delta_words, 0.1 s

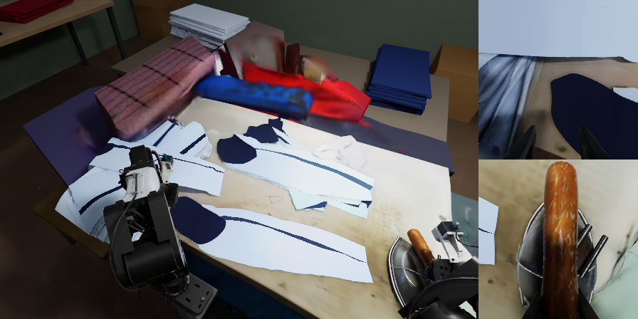R 485 680 269, 0 91 41, 100 1 -1, 31. L -222 703 512, 7 91 42, 99 -1 -14, 45. Camera 775, 0 72 70, 100 0 0

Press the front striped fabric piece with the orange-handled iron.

R left 7 down 12 near 3 ccw 1 tipleft 1 close 31 L right 0 close 1
